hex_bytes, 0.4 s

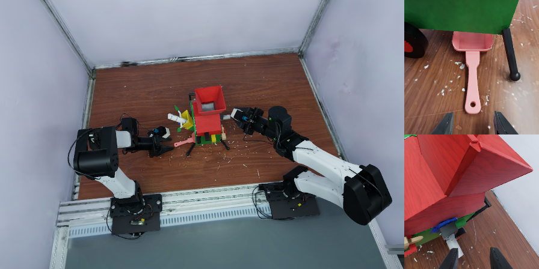R 114 752 480, -72 27 63, 43 -54 72, 29. L -160 907 426, 84 50 22, 26 0 -97, 38. Camera 936, -2 89 46, 100 2 0

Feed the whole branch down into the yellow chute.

800800800800800800ABB80F7FC8CF7FD8067F9A07
